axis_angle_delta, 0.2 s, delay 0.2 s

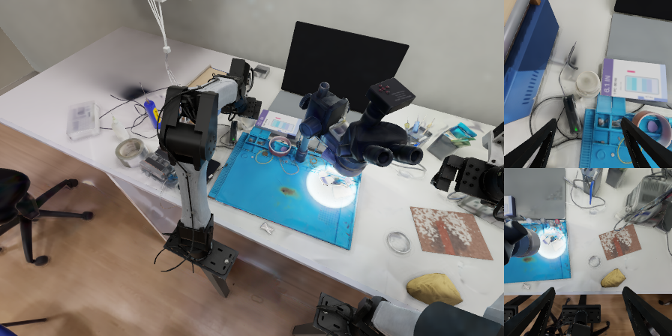R 272 -275 314, 45 0 -89, -2 -100 -1, 95. L 478 319 131, 55 9 -83, 18 -98 1, 90. Camera -127 16 719, 53 23 -81, 42 -91 1

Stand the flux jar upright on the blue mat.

left position: 0.6 0.1 0.5; rotation: 0.43 -0.86 0.28 1.0; gripper: 9.0
